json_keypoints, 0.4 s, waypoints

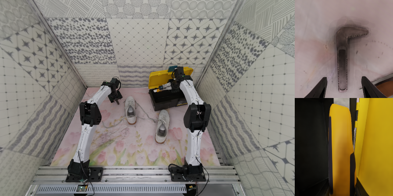R 572 -250 182, 55 18 -82, 79 20 58, 34. L 557 215 35, 25 6 -97, 49 -87 7, 59. Camera -43 -61 800, 63 -1 -78, 0 -100 1
{"right": {"points": [505.9, -271.6, 279.7, 550.6, -255.7, 166.3, 593.2, -245.1, 197.3]}, "left": {"points": [526.6, 207.6, 150.9, 576.4, 180.6, 37.9, 537.4, 249.4, 32.1]}}

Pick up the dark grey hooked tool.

{"right": {"points": [505.0, -271.5, 276.7, 561.1, -250.5, 172.2, 577.2, -246.7, 183.5]}, "left": {"points": [529.2, 209.5, 130.3, 577.9, 183.4, 16.8, 538.9, 251.6, 11.7]}}
